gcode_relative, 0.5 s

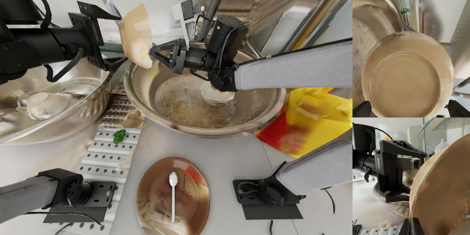R 326 56 321, 12 98 12, 99 -11 -12, 4. L 352 158 340, 78 -59 -19, 16 -11 98, 92. Camera -17 -2 462, 60 -1 -80, -1 -100 1

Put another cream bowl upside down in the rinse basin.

T1 G91 G1 X-0.2 Y0.2 Z-0.9 A-0.3 B0.3 C0.5 S0.0
T2 G91 G1 X11.0 Y3.0 Z-1.7 A0.0 B0.0 C0.0 S92.0
